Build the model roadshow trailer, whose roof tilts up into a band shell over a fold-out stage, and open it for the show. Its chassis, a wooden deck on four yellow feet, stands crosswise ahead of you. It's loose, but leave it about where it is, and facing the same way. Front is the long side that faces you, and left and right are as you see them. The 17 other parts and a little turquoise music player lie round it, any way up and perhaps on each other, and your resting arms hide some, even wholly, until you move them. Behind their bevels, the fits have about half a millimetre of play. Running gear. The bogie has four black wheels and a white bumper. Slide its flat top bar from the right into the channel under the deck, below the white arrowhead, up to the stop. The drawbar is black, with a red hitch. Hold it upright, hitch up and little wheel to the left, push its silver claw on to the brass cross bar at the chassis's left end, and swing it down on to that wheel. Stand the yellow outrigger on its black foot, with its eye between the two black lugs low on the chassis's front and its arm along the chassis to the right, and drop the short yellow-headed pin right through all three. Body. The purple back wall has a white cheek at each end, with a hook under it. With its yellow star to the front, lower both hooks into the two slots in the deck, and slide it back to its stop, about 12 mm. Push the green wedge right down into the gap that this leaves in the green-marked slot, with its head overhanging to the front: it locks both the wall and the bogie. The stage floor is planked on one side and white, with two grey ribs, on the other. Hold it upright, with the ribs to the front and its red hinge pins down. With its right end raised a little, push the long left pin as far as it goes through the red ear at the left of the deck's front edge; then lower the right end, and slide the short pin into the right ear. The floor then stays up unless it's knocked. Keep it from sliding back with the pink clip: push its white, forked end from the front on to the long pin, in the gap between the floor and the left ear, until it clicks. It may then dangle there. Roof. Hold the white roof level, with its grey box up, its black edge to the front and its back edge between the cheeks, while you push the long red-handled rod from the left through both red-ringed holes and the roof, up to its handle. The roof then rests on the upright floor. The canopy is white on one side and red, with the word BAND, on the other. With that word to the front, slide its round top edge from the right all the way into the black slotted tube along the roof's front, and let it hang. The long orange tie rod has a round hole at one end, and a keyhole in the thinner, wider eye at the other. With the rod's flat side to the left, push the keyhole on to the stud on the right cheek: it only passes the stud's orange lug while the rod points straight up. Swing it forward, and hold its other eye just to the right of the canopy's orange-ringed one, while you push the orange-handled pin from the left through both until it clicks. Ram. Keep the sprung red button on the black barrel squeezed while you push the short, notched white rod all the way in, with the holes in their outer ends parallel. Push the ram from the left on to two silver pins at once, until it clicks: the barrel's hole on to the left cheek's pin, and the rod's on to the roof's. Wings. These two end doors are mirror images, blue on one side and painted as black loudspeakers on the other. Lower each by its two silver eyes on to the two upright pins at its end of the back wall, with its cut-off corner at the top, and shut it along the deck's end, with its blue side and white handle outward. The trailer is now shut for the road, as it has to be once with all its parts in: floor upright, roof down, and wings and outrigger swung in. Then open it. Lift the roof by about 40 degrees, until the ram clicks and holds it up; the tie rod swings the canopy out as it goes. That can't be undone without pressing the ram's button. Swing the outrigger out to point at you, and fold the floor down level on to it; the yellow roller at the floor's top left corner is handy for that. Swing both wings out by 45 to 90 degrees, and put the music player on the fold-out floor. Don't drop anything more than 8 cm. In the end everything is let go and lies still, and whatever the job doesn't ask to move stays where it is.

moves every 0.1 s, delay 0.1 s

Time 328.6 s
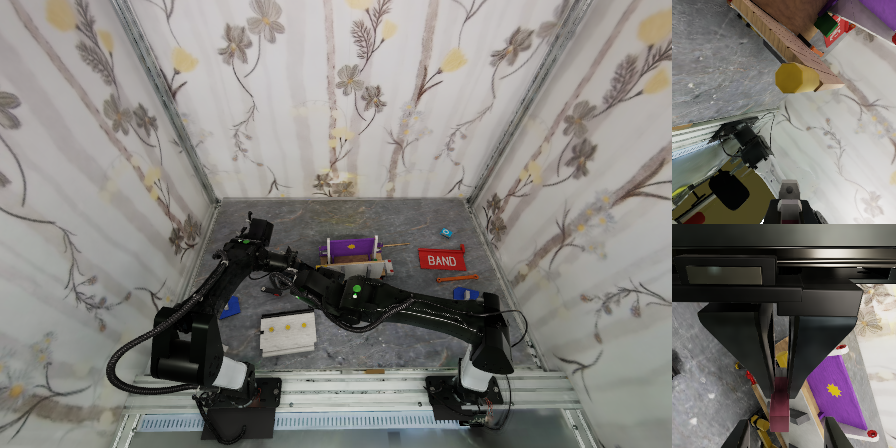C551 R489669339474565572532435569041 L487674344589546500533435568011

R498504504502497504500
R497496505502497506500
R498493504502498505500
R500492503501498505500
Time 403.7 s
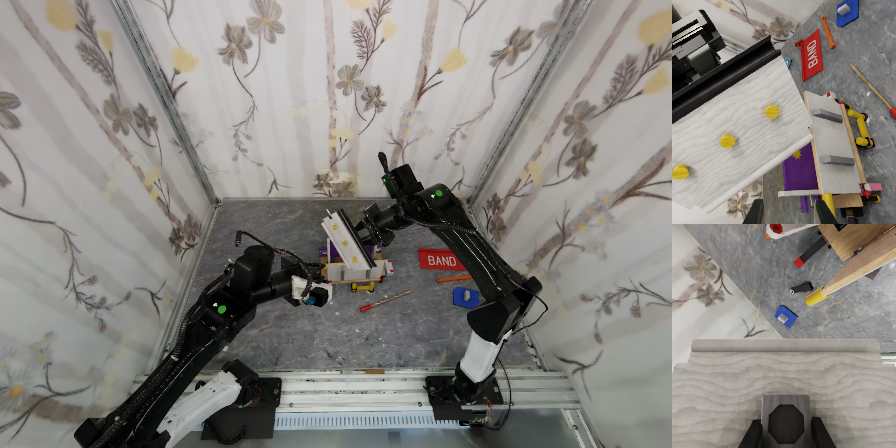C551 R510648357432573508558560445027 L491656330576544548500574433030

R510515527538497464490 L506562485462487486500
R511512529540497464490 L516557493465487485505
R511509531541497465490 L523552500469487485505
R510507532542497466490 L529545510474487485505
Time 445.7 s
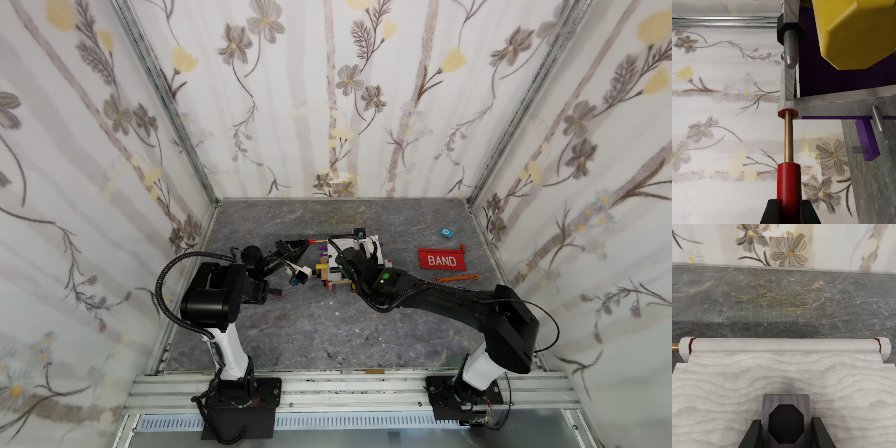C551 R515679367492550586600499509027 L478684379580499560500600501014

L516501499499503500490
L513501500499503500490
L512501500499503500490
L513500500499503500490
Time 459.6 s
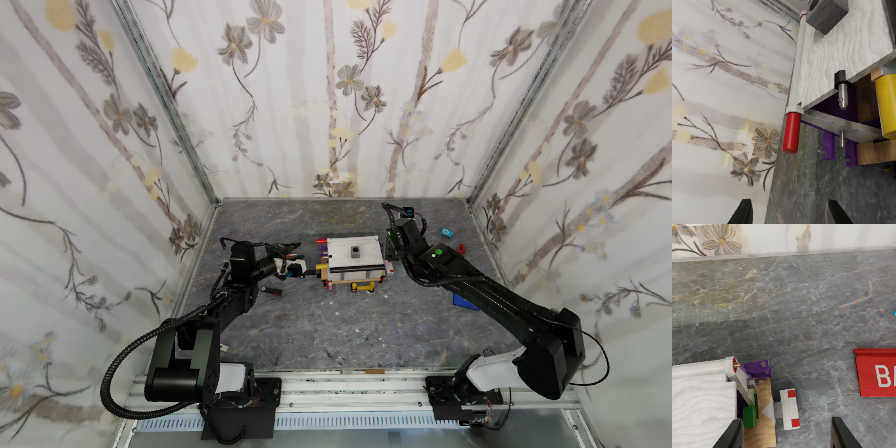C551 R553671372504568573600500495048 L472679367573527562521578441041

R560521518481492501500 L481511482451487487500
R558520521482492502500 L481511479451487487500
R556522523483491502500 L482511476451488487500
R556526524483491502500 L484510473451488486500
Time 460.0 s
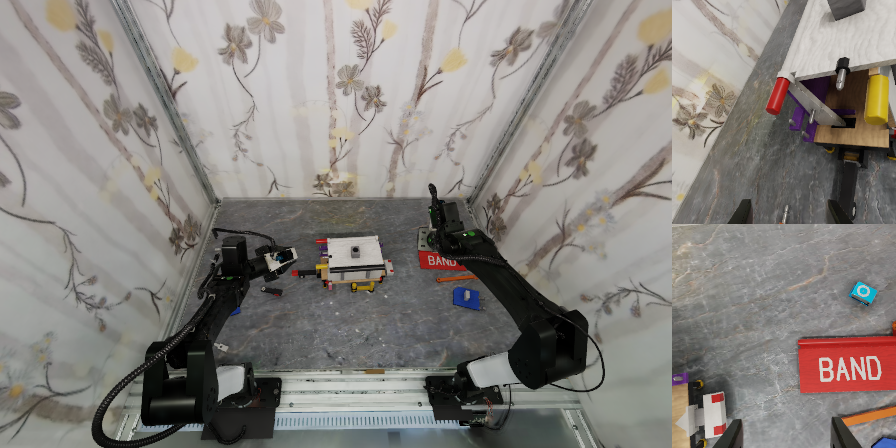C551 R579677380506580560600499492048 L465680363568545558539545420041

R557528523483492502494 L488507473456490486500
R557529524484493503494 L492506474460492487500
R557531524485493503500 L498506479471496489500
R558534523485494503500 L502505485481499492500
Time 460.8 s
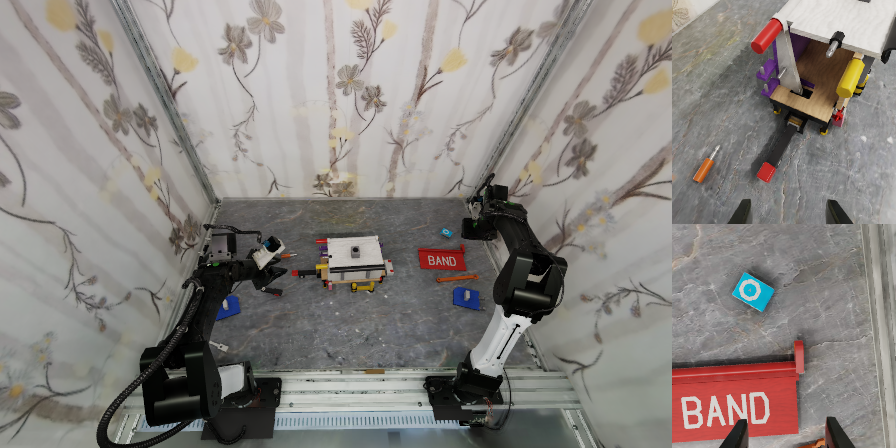C551 R623699396507594534599496490040 L460682355567559545553504416041

R506542508495494504500 L504497500498503496500
R497528510499495503500 L504496500498503496500
R495514510501496503500 L504495500499503496500
R494510508501496503500 L504495500499503496500
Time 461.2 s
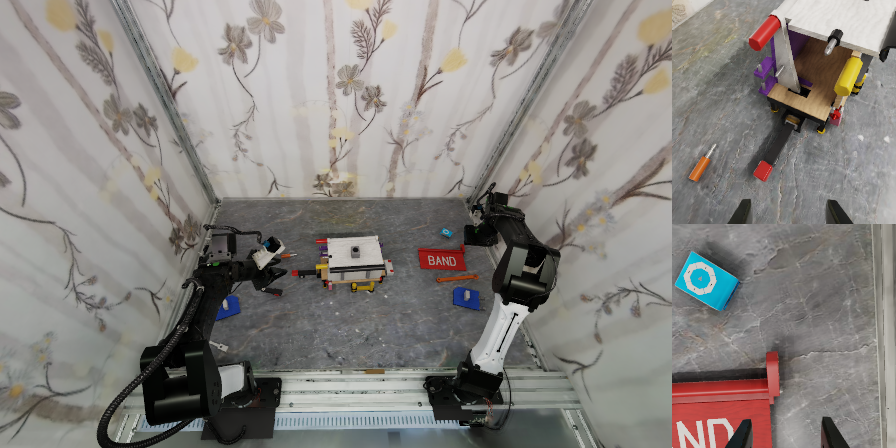C551 R626707397507595530600496491038 L460683355567560544553503416041

R493511505500497504500 L504495501499503496500
R493511504499497504500 L504495501499503497500
R493512503499497504500 L504495501499503497500
R493512503499497504500 L504495501499502497500
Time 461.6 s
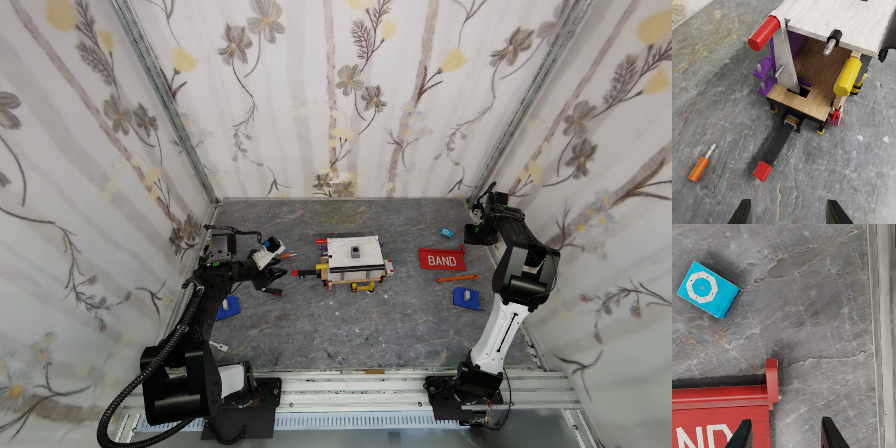C551 R626707398507595531600496492038 L460683355567559544553503416041

R493512503499497504500 L504495501499502497500
R493512503499497504500 L504496501499503497500
R493512502498497504500 L503496501499503497500
R493512502498497504500 L503496501499503497500
R493512502498497504500 L504496501499503497500
R493512502498497504500 L504495501499503497500
R493512502498497504500 L504495501499503497500
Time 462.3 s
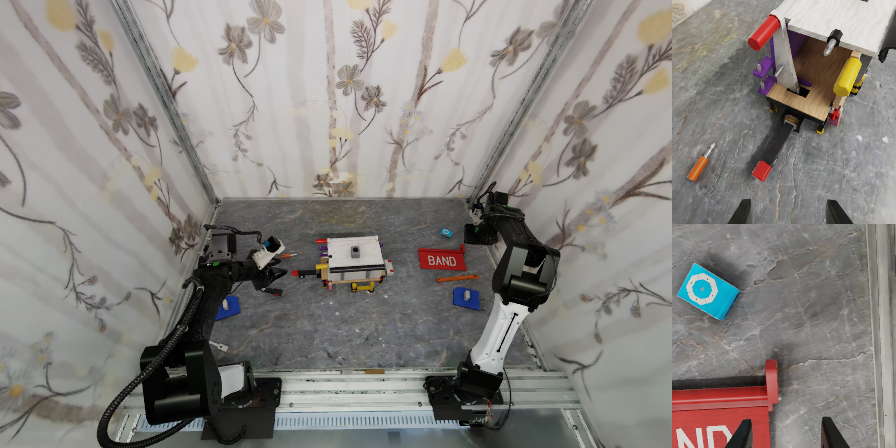C551 R626708398506595531600496492038 L460683355567560544554502416041

R494510502499497503500 L504495501500503497500
R496504502500498502500 L504495501500503497500
R498498502 L504496501500503497500
R499497502 L504495501500503497500
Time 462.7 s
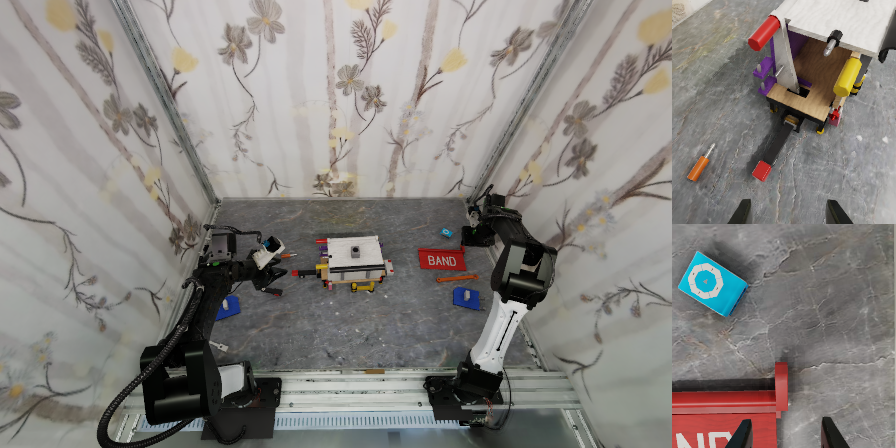C551 R624711398503596529600498494038 L460683355567560544554502416041

R500497502 L504496501499503497500
R500497502 L504496501500503497500
R500497502 L504496501500503497500
R500498502 L504495501500503497500
R500498502 L504495501500503497500
R501498502 L504495501500503497500
R501498502 L504496501500503497500
R501497502 L504496501500503497500
R501497501 L503496501500502497500
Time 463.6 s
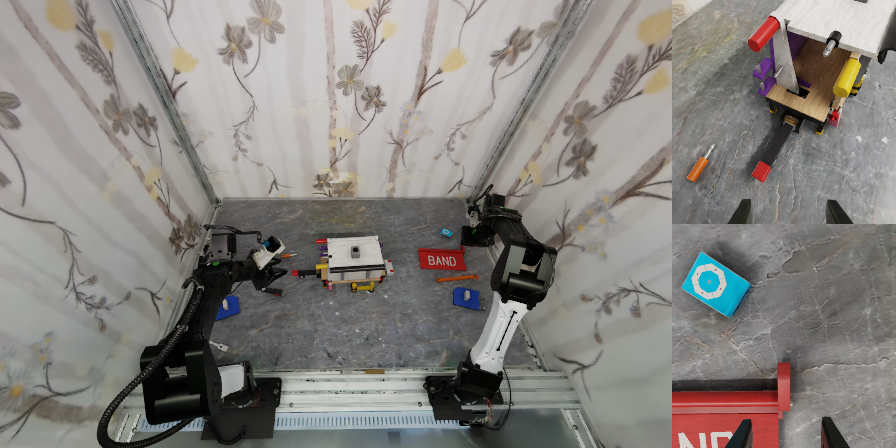C551 R624711398503596529600499495038 L461683355568559544553502415041

R501498501 L503496501499502497500
R501498501 L503496501499502498500
R501498502 L502496501499502498500
R501498501 L502496501499502498500
R501497502 L502497500499502498500
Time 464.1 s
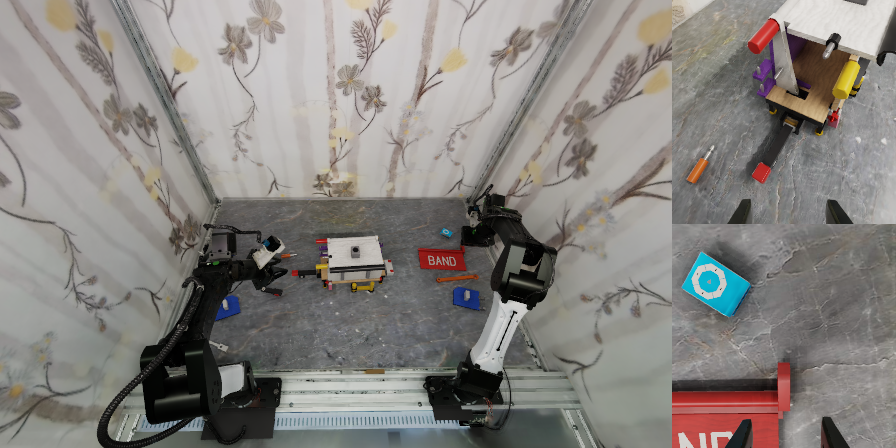C551 R624711398503596529600499495038 L461682355568559544553502415041

R501498501 L503497500499502498500
R501498501 L502497500499502498500
R501498501 L502497501499502498500
R501498502 L502497501499502498500
R501498501 L502497501499502498500
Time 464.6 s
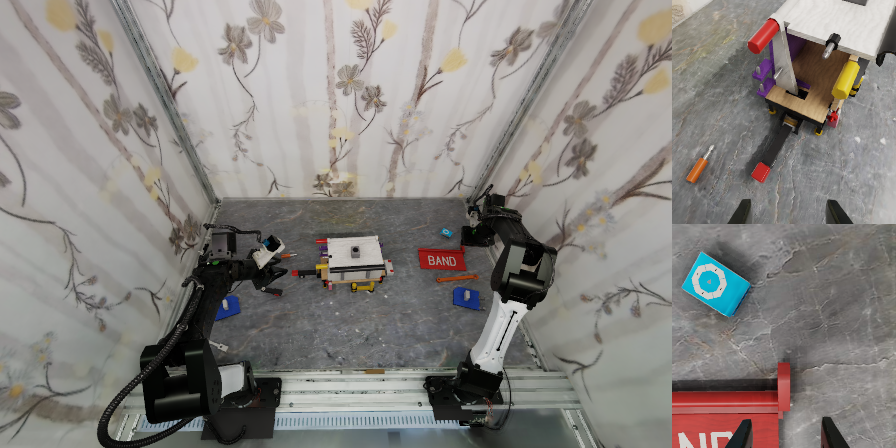C551 R624711398503596529600499495038 L461682355568559543553501415041

R501498501 L503498500499502498500
R501498501 L503497500500502498500
R501498501 L502497500500502498500
R501498501 L502497500500502498500
R501498501 L503498500500502498500
R501498501 L502498500500502498500
R501498501 L502498500500502498500
R501498501 L503497500500502498500
R501498501 L503497500500502498500
R501498501 L502498500500502498500
R501498501 L502498500500502498500
L503497500500502498500
L503498500500502498500
L502497500500502498500
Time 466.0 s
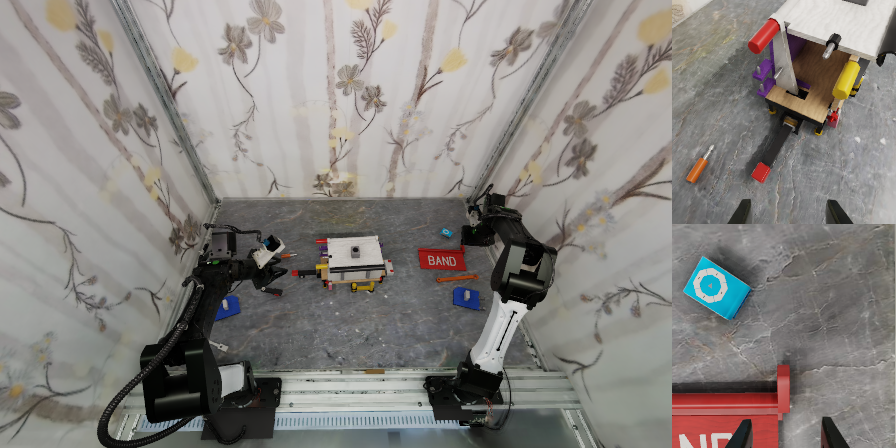C551 R624710399503595530600499495038 L461682355568559543553501415041

L502497500500502498500
L503498500500502498500
L503498500500502498500
L502497500500502498500
L502498500500502498500
R499506501 L503498500500502498500
R500511503 L502498500500502498500
R500517505 L503498500500502498500
R500521505 L503498500500502498500
R499522505 L502497500500502498500
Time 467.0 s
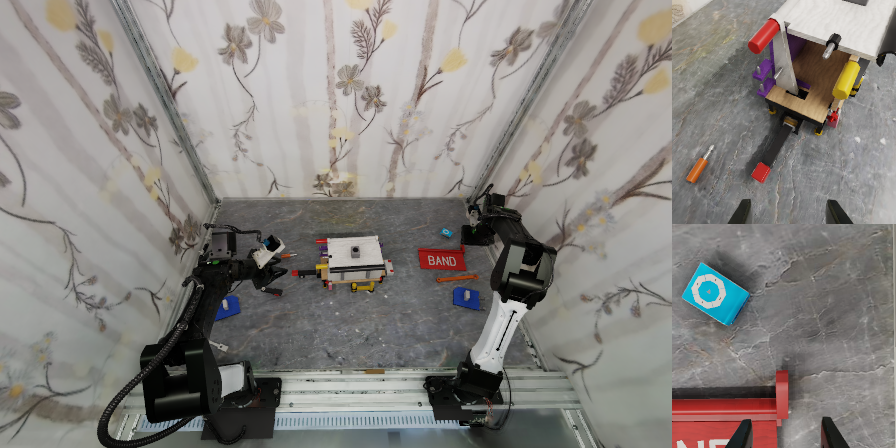C551 R625712400503595531600498495038 L461682355568559543553501415041

R499518503 L502498500500502498500
R498516502 L503498500500502498500
R498516502 L503498500500502498500
R497518502 L502498500500502498500
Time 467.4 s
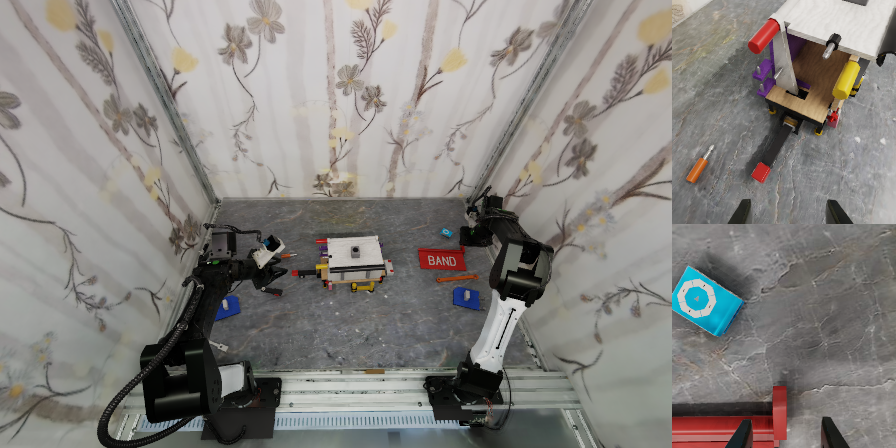C551 R625715401503595532600498495038 L461682355568559543553501415041

R497518501 L502497500500502498500
R497518500 L502498500500502498500
R497516499 L503497500500502498500
R497513499 L503498500500502498500
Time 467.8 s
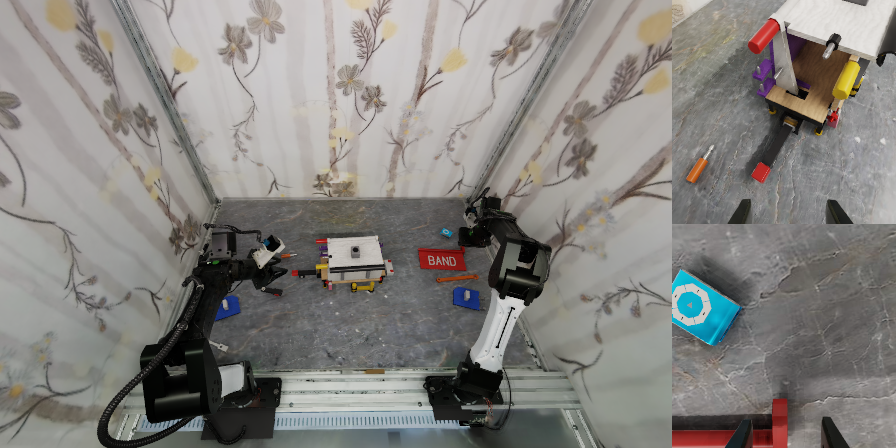C551 R625717402503595531600498495038 L461682355568559543553501415041

R497512498 L503498500500502498500
R497512497 L502498500500502498500
R497512497497500500500 L502497500500502498500
R497512497497500500500 L503497500500502498500
R497512496497500501500 L503498500500502498500
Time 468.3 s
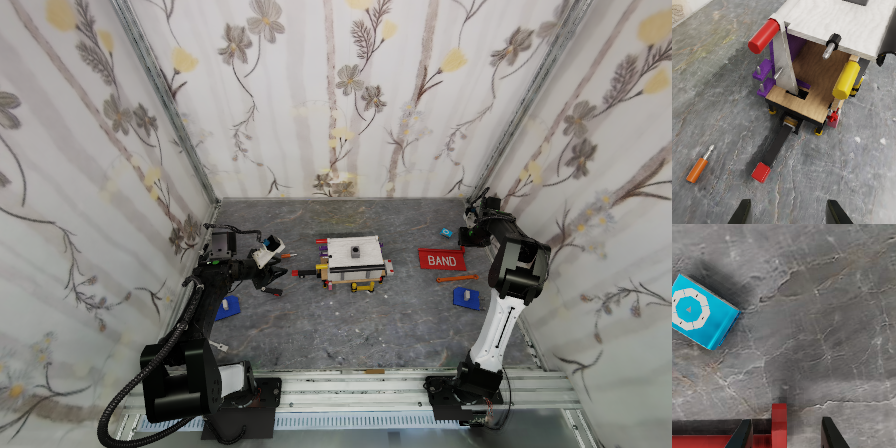C551 R625717402503595532600498495038 L461682355568559543553501415041

R497510497 L502498500500502498500
R498509497 L502497500500502498500
R498509497 L503498500500502498500
R498509497 L503498500500502498500
R498509497 L503498500500502498500
R498509497 L502498500500502498500
R498509497 L502497500500502498500
R498509497 L503497500500502498500
R497509497 L503498500500502498500
R498509497 L502497500500502498500
R497509497 L502497500500502498500
R498509497 L503498500500502498500
R498509497 L502498500500502498500
R497509497 L503497500500502498500
R497509497 L503498500500502498500
R498509497 L503498500500502498500
R498509497 L502497500500502498500
R497509497 L503498500500502498500
R498509497 L503498500500502498500
R498509497 L502498500500502498500
R497509497 L502498500500502498500
R497509497 L502498500500502498500
R498509497 L503498500500502498500
R498509497 L503498500500502498500
R498509497 L502498500
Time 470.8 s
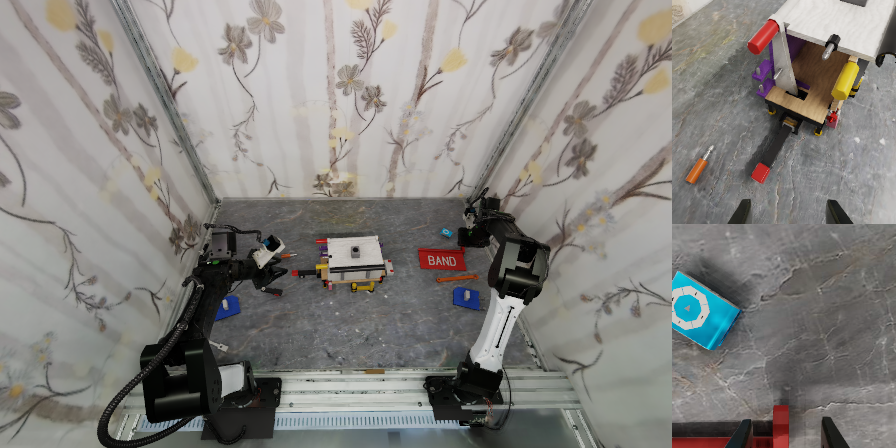C551 R625718402503595531600498495038 L461682355568559543553501415041

R498509497 L502498501
R498509497 L502498501
R498508497 L502498501
R498505497 L502498501
R498503498 L502498501
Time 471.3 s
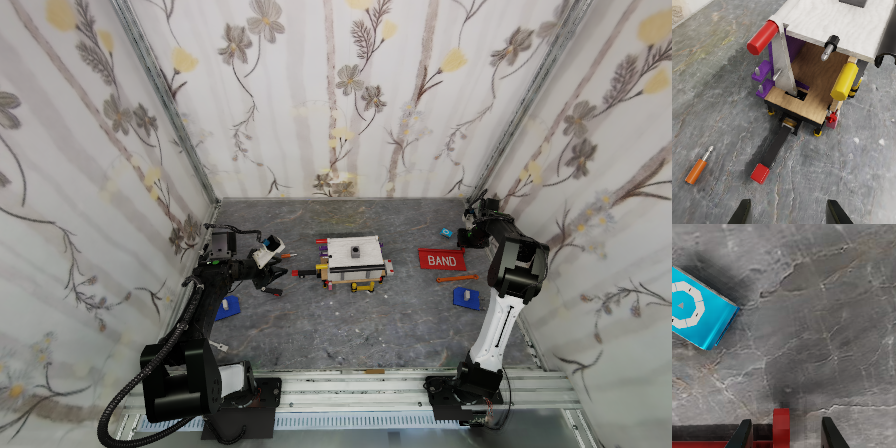C551 R625719402503595530600498495038 L461682355569559543553500415041

R498503498 L501498500
R498503498 L501498500
R498503498
R498503498
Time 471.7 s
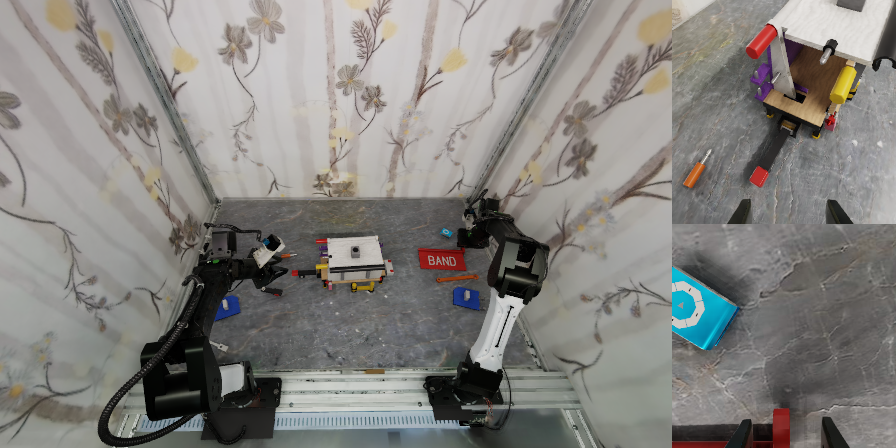C551 R625719402503595530600498495038 L461682355569558542552500415041

R498503498
R499503498
R499503497
R499503497
R500503497
R500502498
R500502498
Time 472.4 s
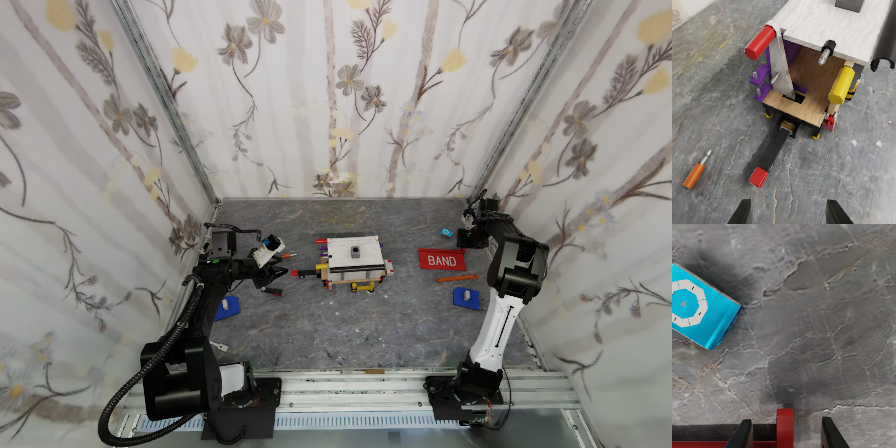C551 R624720402503595530600499495038 L461681355570558542552500414041

R500502498
R500502498
R500502498
R500502498
R500502498
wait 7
R500499501500500499475
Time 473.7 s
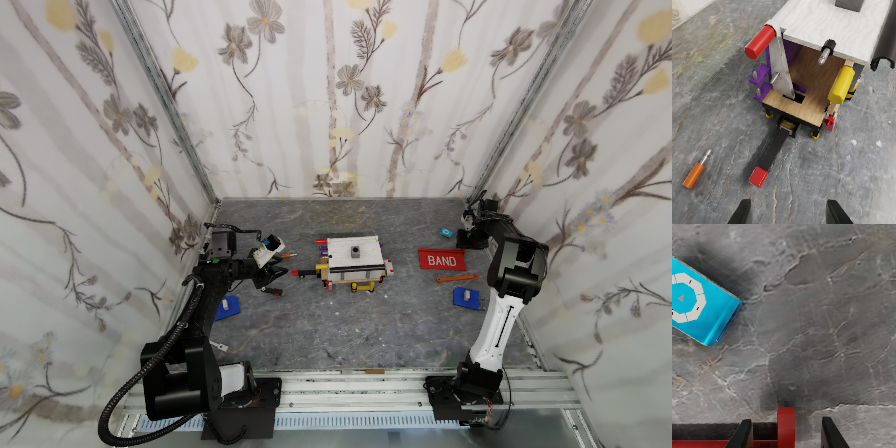C551 R624720401503596529600499495038 L461682355570558542552500414041

R500499501500500499475
R501499501500500499485
hold
hold
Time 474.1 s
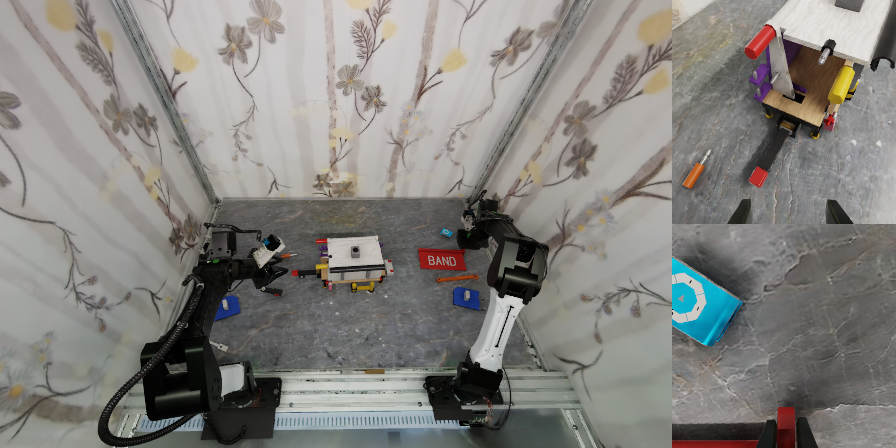C551 R624720401503596529600499495012 L461682355570558542552500414041

hold
hold
hold
R500499501500500500489
R500499501500500500489
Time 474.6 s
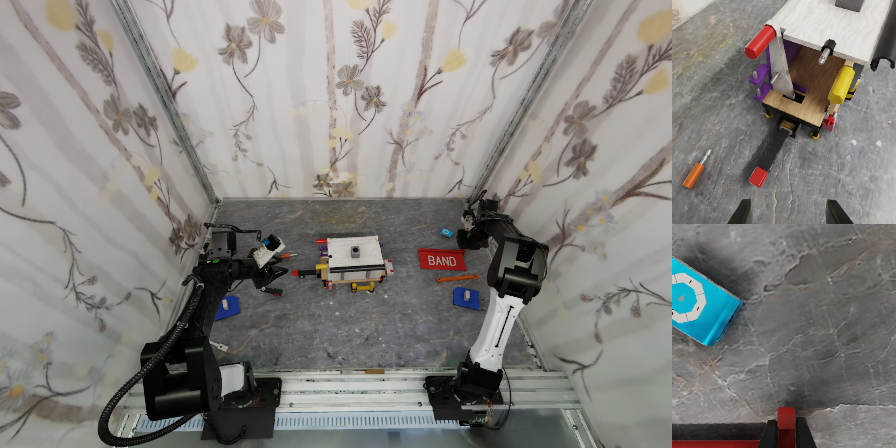C551 R624720401503596529600499495011 L461682355570558542552500414041

R500499501500500500491
R500499501500500500491
R500499501500500500491
R500497501
R500494501
R500484501
R500475500
R500470501
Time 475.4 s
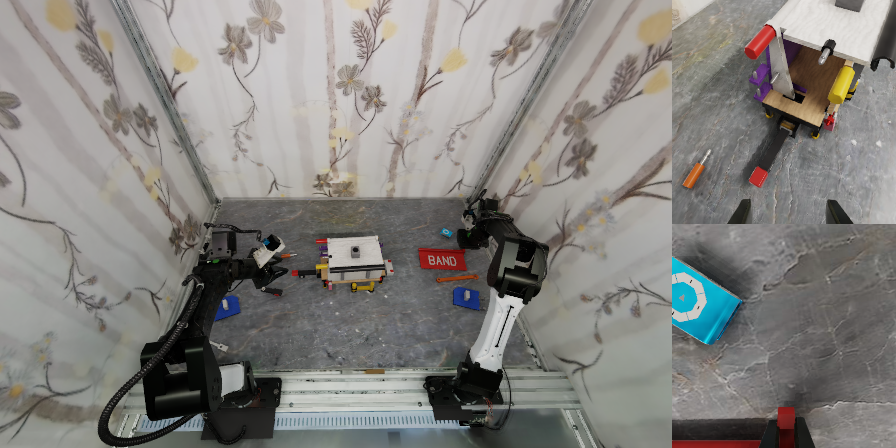C551 R624719401503596529600498495010 L461682355570558542552500414041

R500469500
R499475498
R499481498
R499485497
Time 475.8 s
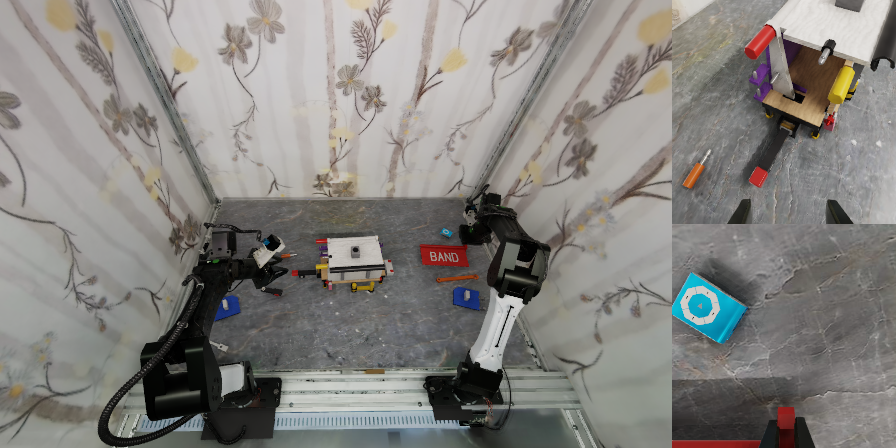C551 R624715402503596528600499495010 L461682355570558542552500414041

R499484499
R500484501
R500484501503500499491
R500484502503500499491
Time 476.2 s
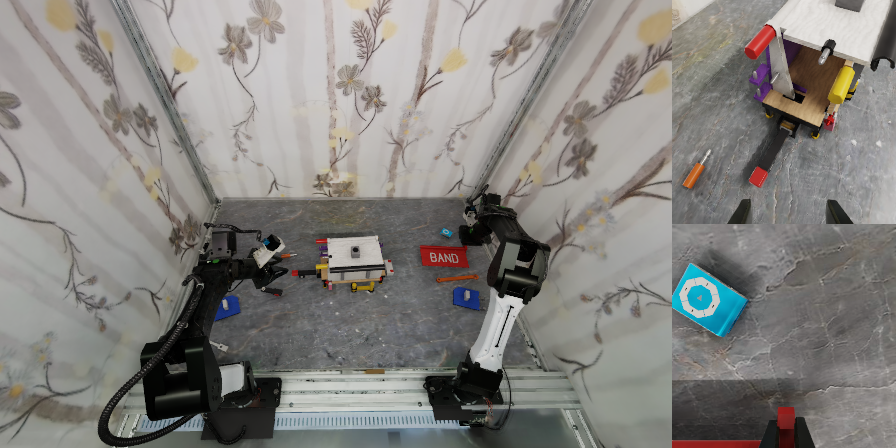C551 R624715401503596527600498495010 L461682355570558542552500414041

R500484502503500499491
R500484502503500499491
R500484502503500500491
R500484502503500500491
R500484502503500500491
R500484502504500500491
R500483502504500500491
R500484502504500500491
R500484502504500500491
R500484502504500500491
R500484502504500500491
R500484502504500500491
R500485502503500500491
R500490501
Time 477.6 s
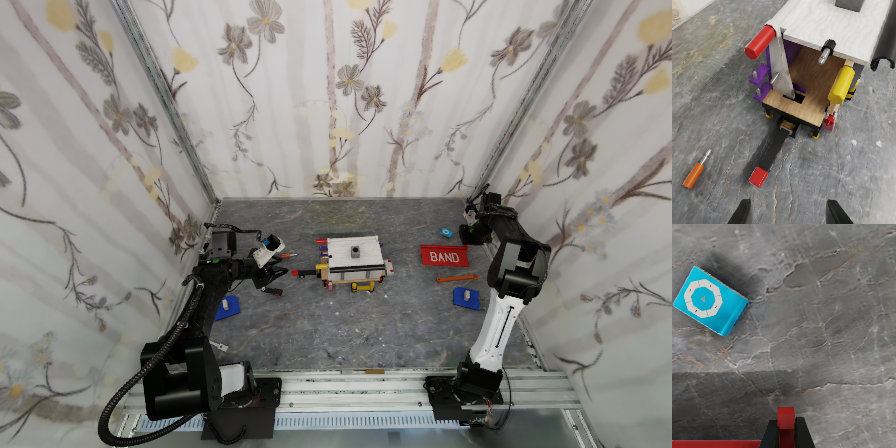C551 R624712401503596529600498495010 L461682355570558542552500414041

R499496501
hold
hold
R490480494506499500491 L521493499500504498500
R480460488512498499491 L542486497501507497500
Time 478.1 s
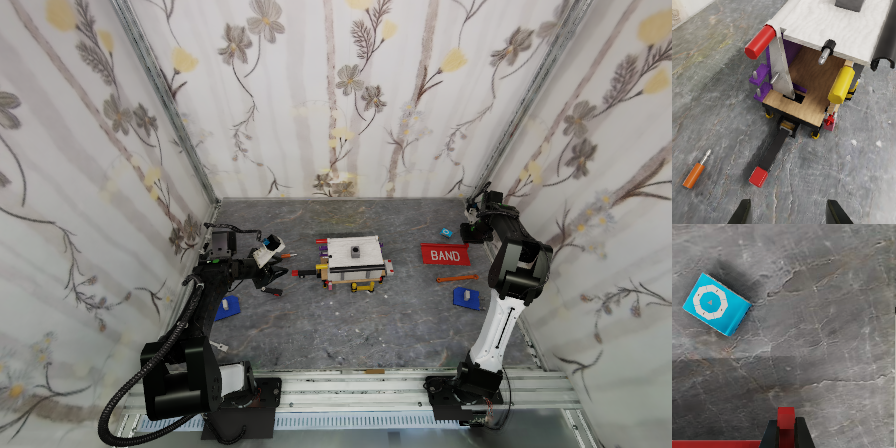C551 R624711401503596529600498495010 L462681355570558542552500414041

R469444478518497498491 L564478496502511496500
R463434478523496498491 L572473497503511496500
R462440474526495499491 L573469500503509496500
R463452470526495500491 L572469503503507496500
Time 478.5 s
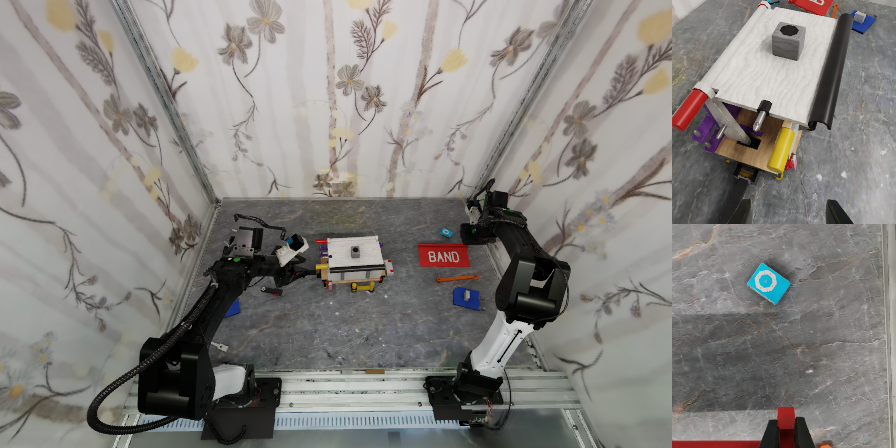C551 R613691390504588547600496500010 L486674351580554528534499406041

R463466463526495502491 L571472505502506496500
R462472460527495502491 L572474505502505496500
R459479459528495504491 L567475506503505496500
R457483459529494504491 L563475506503504496500
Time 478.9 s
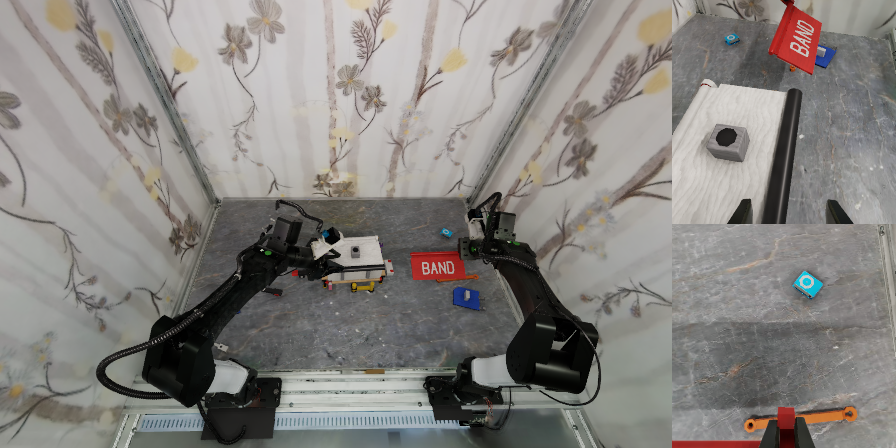C551 R600682371499575566600496505010 L510666350585550516520498402041

R457489474523495504491 L539483508503500497500
R458492487518497504491 L519491508502497499500
R470494503511500503491 L504497507502496500500
R484498507506504502491 L501498507502496500500
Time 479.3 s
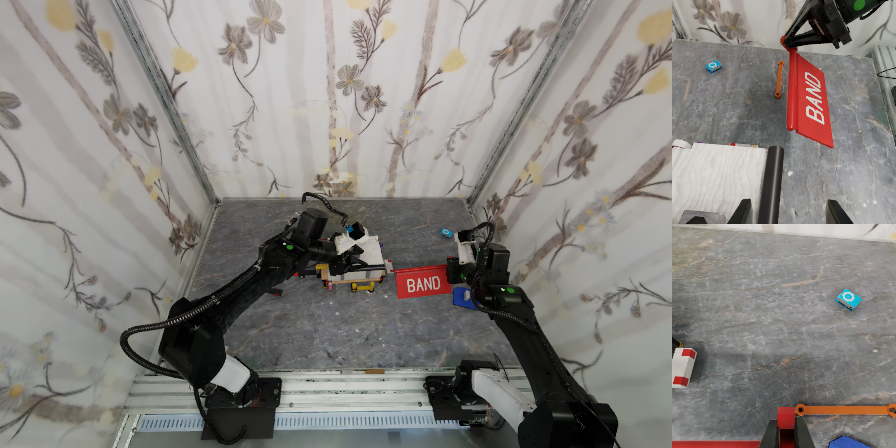C551 R586679360490562578599499514010 L520662350587548513516498401041

R499499509504506501491 L501498507502496500500
R504499509504506501491 L501498507502496500500
R505500508503505500491 L501498507503496500500
R504500508503504500491 L501498507503497500500
